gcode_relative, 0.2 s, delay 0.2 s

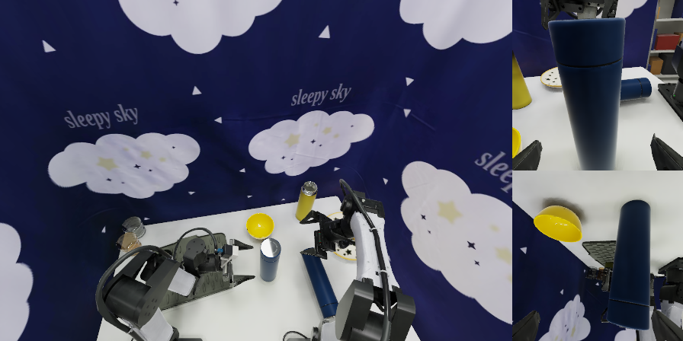R 273 -192 216, 17 68 -71, -98 9 -15, 92. L 227 -17 133, 5 -100 -6, -100 -5 -4, 92. Camera -59 -38 865, 70 0 -72, 0 -100 0

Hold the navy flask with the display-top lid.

T2 G91 G1 X-0.1 Y-13.4 Z-5.1 A-0.1 B0.0 C-0.2 S91.8
